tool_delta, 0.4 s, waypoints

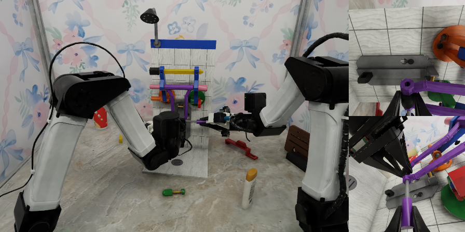R 107 329 707, -93 14 34, 6 -85 52, 14. L 16 332 708, 16 1 99, 2 -100 1, 18. Camera 484, 0 40 92, 100 -1 0

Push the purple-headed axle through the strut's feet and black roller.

R495511498496497497486 L501507498498499498485
